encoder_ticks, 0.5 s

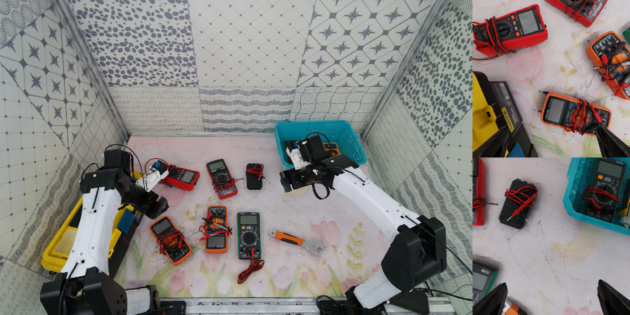R joints 23 93 80 -47 3 2, 382 -157 173, 47 15 -87, 33 -94 2, 93. L joints 9 76 73 -68 16 42, 286 309 192, 34 -23 -91, -57 -82 0, 92. Camera -104 56 889, 63 -1 -78, -1 -100 1
2308,3102,2963,1511,2078,2066,93,2150,2911,2882,1273,2227,2523,92

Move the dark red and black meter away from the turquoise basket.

done
